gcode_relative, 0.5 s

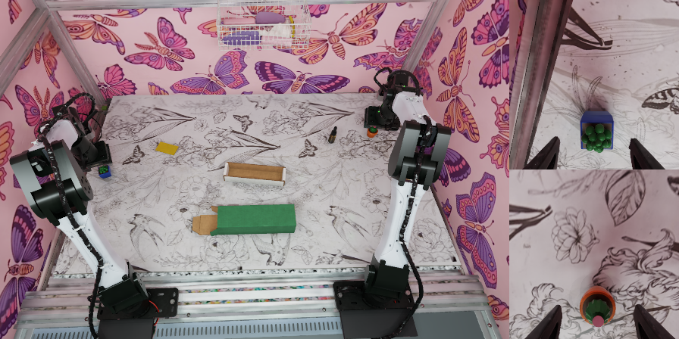R 547 -437 51, 38 -7 -92, -17 -98 0, 62. L 414 486 52, 20 7 -98, 31 -95 0, 62. Camera -156 9 877, 54 -2 -84, -4 -100 0

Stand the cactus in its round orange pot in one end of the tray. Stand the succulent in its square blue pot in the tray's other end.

T1 G91 G1 X0.1 Y0.6 Z-12.3 A0.0 B0.0 C0.0 S61.8
T2 G91 G1 X0.2 Y-0.4 Z-12.8 A-0.6 B0.4 C-0.2 S62.5
